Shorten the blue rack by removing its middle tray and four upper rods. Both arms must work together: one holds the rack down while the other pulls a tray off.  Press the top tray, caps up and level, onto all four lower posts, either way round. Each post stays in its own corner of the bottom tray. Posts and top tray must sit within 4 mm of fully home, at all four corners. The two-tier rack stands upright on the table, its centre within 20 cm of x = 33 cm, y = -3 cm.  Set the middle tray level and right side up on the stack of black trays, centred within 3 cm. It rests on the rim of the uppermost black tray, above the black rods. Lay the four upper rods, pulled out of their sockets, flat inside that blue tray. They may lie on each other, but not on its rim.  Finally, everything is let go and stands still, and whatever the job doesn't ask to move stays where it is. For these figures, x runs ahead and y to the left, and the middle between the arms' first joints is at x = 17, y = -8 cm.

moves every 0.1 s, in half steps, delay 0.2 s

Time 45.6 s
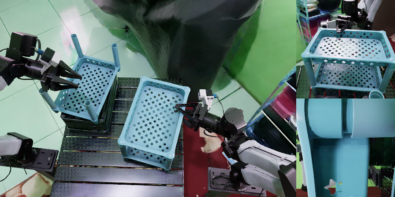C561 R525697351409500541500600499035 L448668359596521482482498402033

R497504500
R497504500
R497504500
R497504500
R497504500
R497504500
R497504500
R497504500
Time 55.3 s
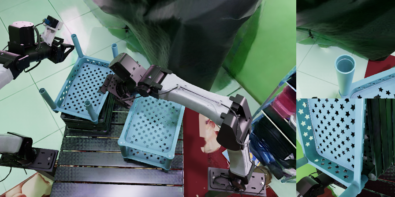C561 R465693359437576517572565477062 L427683410551551569581500441054

R466564509498498479500 L525530543
R482562507499498482500 L522530544
R498554503500500487500 L518524543
R510538500500500490500 L514514535503494500500
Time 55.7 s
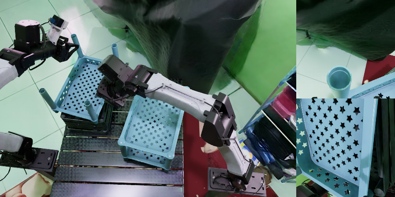C561 R458700361441579516576561477037 L430686413552552568580499440054

R509534502502498494500 L507506528504494498500
R504534501 L503504520503496500500
R504538501 L501504516
R502528501 L499508514
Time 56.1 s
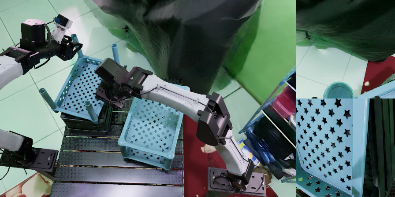C561 R458705362445582516578557476037 L432688417552552568580500440054

R495520504 L500510513
R492518504 L500512513
R492522504 L499510512
R492530504 L500504507
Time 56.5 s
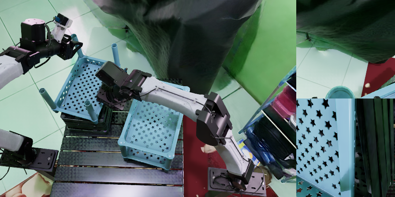C561 R458709362446582516579557475037 L433688417552551569580500440054

R496530502
R497526500
R500520500
R500516500
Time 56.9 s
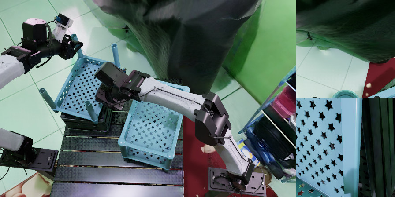C561 R457710362445582516578557476037 L432689418551551569581500441054

R500516500
R500516500
R503514500
R503512500
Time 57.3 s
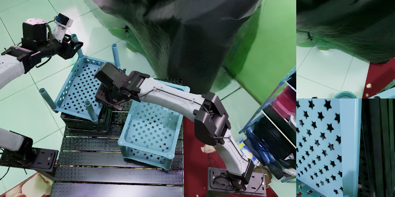C561 R457711362445582516578557476037 L432688419551551569581500441054

R501506498
hold
hold
hold
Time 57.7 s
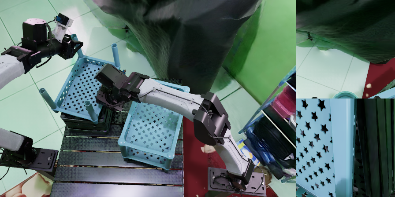C561 R457713362445582516579557477037 L432688419551551569581500441054

hold
R498502499497502500464 L500502500500500500460
R496504499497502500464 L500504500500500500460
R496504499497502500486 L500504500500500500465
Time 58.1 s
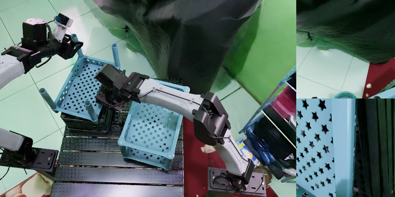C561 R457713362445582516579557477026 L432688419551551569581500441044

R498504499498502499489 L500502500501500498480
R498504499498502499489 L500502500501500498480
R498504499497502500489 L501502498501500498480
R498504499
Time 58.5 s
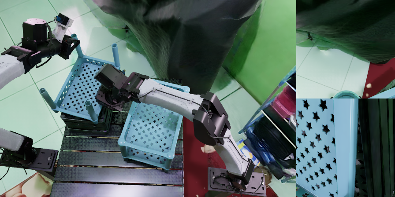C561 R456713362445582516579557478012 L432689419550551569581500441020

R498504499
R498504499 L496504505494500495490
R498504499 L494504511486500492490
R498504499 L491506516478500489490
R498504499 L491506518472502487490
R500504497 L489506514471500489490
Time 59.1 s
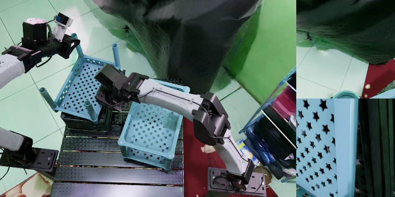C561 R456713363445582517578557477012 L433689420551551569581497441020

R501504496 L488506513471500489490
R501504496 L488492509479500492490
R501504496 L488480506484500495490
R501504496 L489472504490500497490
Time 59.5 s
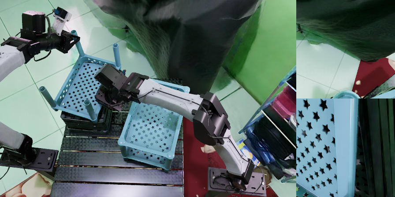C561 R456713363445582518578558476012 L432689423555556562580486442020

R504504495 L492466501492500497490
R506504495 L494464501496500495490
R508504493496500495490 L497462500
R509506494496502495490 L499458502
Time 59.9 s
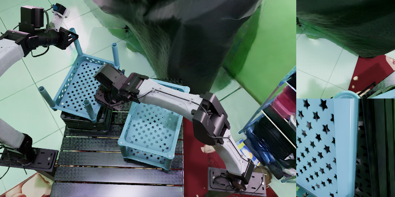C561 R455712363444581518577559477012 L430688424554560560581483444020

R509506494495502494490 L500454503502502494490
R509508494496502495490 L500454503502502494490
R506504499 L497470500
R503504500 L495492494
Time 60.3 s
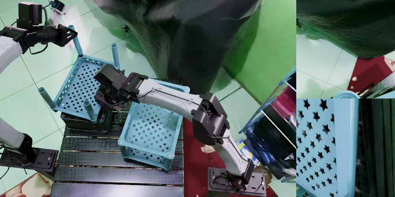C561 R456713363445582517578558477012 L431683425555558560581483444020

R503504500 L494504491493502500490
R504504501 L493504492493502500490
R503502500 L495502494493502500490
R503502500 L495504494493502500490
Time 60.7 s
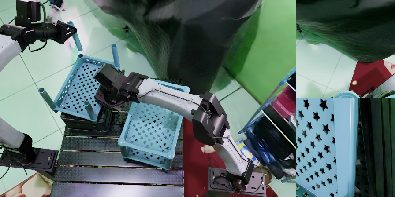C561 R456713362445582516579557477012 L431680426555557561580483443020

L496502495
L498504496
L500504497
hold
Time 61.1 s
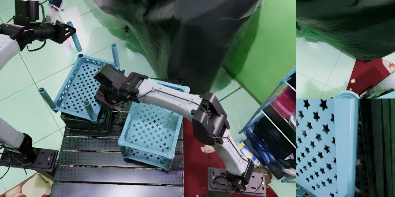C561 R456713362445582516579557477012 L430680425556558560580481443020

hold
hold
hold
hold
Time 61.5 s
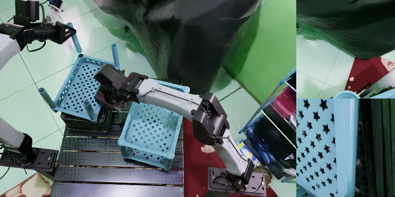C561 R456713362445582516579557477012 L430681424556559559580480443020

hold
L506492482494496505507
L510486463484492511500
L512494440471486519500
L513508418462482524500
L505534406453478530500
L496552400449474532500
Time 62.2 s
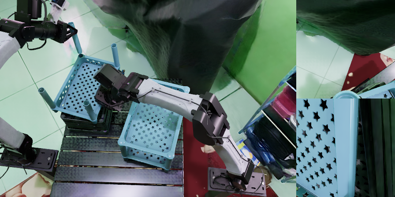C561 R456713362445582516579557477012 L433678420553564556581481445020

L490562403448472536500
L487568406447472538500
L479572410450474540500
L473572413451474543500
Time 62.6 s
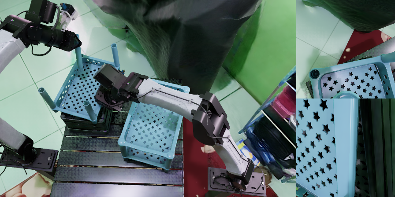C561 R456713362445582516579557477012 L438681406540581543587481454020

L463566418457476545500
L459558425461478546500
L457552441470480540500
L457548454478484533500
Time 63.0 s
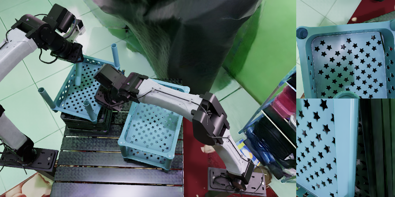C561 R456713362445582516578557477012 L438690395523594526592488463020

L465554474487488525500
L472568484490490520500
L480574497490494517500
L490564513492494514500
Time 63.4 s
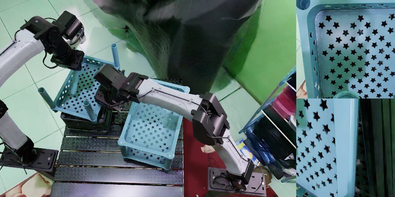C561 R456713362445582516578558477012 L435696390511598517595495469020

L495558524492496511500
L495558521492496511500
L489544512493496510500
L488544506492498511500
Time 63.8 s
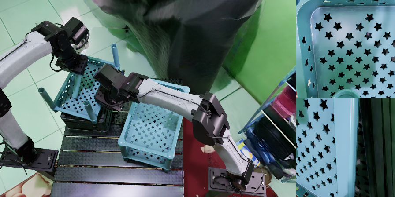C561 R456713362445582516578558477012 L436705392508599513595497470020

L489542502490498510500
L489546502490498510500
L487538498491500508500
L486536495491500508500
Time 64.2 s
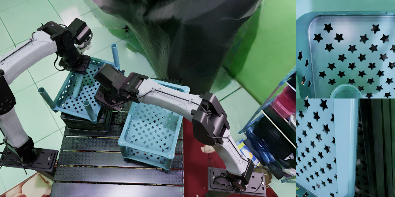C561 R456713362445582516578558477012 L436709395506599512596497471020

L486536492493500510500
L486540492492500511500
L485542494490500510500
L485542494490500510500
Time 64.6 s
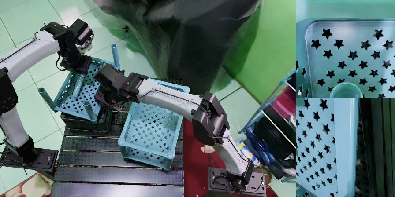C561 R456713362445582516578558477012 L437712396506599510596497471020

L484540491490500510500
L484534488493500510500
L482528487493500510500
L482524487493500510500
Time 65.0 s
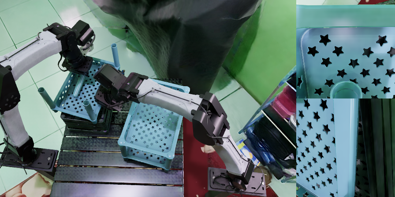C561 R456713362445582516578558477012 L437714396506599509596497471020

L482522487493500510500
L481522486493500510500
L481522486493500510500
L482520487493500510500
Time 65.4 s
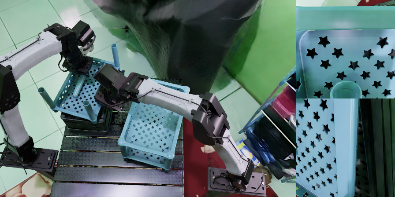C561 R456713362445582516578558477012 L437715397506599509596497471020

L486514489494500508500
L490508493497500508500
L490502493
L494500495
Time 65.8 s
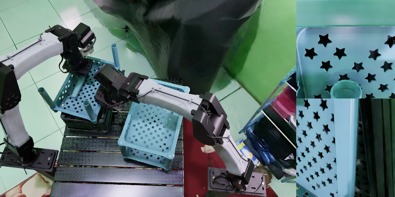C561 R456713362445582516578558477012 L436717396504600507596498471020

L497498498
hold
hold
hold
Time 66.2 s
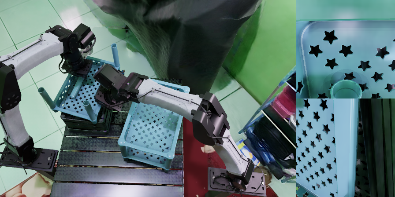C561 R456713362445582516578558477012 L435718395502600506596500471020

hold
L501498498501500498523
L501498498501500498523
L506498499500500497514
L506500499
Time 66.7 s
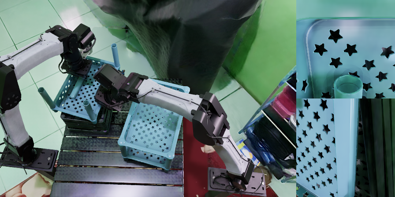C561 R456713362445582517578558477012 L434718395500600506596502471035

L506498499
L504498501
L504472501
L504448501
L508438503504502495500
L511442506508504493500
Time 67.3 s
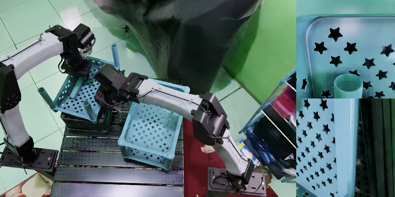C561 R456713362445582517578558477012 L434717395500600506596501471042

L520454503516510489500
L532452504526516485500
L544440508539522477500
L550432510547524470500
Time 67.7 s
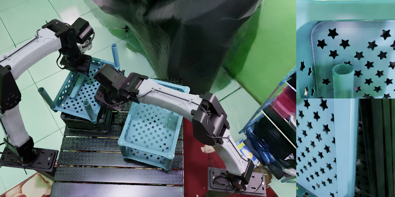C561 R456713362445582517578558477012 L436711396503600508595499469042

L553428516551524468500
L558428523552526466500
L561430525552526466500
L564430525552526466500
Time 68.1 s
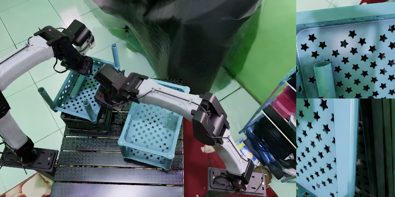C561 R456713362445582517578558476012 L441705394516596524591495459042

L564426528553526465500
L566420529556526464500
L569416531559526464500
L571410532560526462500
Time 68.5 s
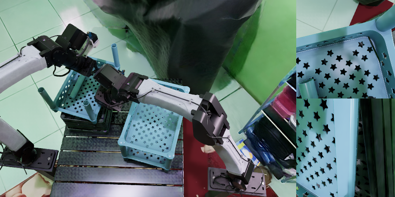C561 R456713362445582517578558476012 L448700395531587538584493447042

L572406533560524462500
L571400532560522462500
L563406532555518466500
L557414530550514470500
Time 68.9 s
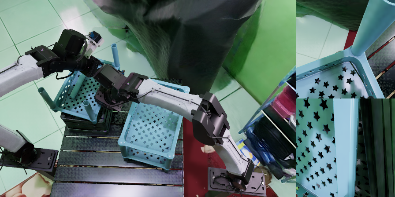C561 R456713362445582517578558476012 L456696397547573550577495436042

L549430534538510476500
L544446535529506481500
L540460537521504485500
L533470529517502487500
